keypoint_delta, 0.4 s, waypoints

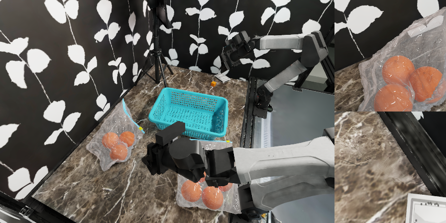R 376 570 954, -40 76 51, 79 1 61, 74. L -59 503 292, -74 31 59, 66 24 71, 40. Camera 677, 0 70 71, 100 0 0

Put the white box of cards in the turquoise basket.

R518534506516513501525512487 L502525495515504506514507519
